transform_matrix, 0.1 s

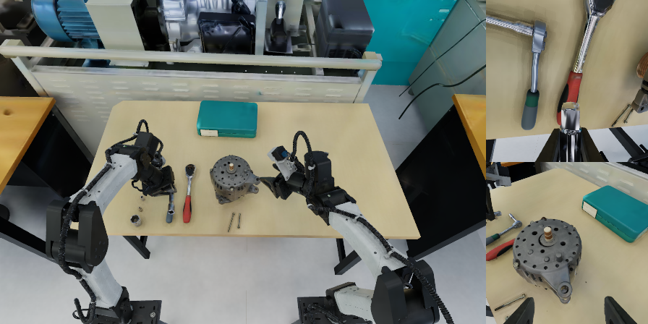R 355 -125 208, 59 65 -47, 74 -67 0, 59. L 355 191 104, 7 -34 -94, 24 -91 35, 17. Camera -99 -23 948, 56 -2 -83, -2 -100 1
right matrix: 0.316 0.740 0.594 0.355 0.350 -0.672 0.652 -0.125 0.882 0.002 -0.472 0.208; gripper: 0.059
left matrix: 0.968 0.243 0.070 0.355 0.252 -0.905 -0.342 0.191 -0.020 0.349 -0.937 0.104; gripper: 0.017

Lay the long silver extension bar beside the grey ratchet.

right matrix: 0.474 0.631 0.614 0.359 0.344 -0.775 0.531 -0.149 0.811 -0.040 -0.584 0.215; gripper: 0.060
left matrix: 0.983 0.115 0.142 0.361 0.136 -0.980 -0.148 0.233 0.122 0.164 -0.979 0.081; gripper: 0.000
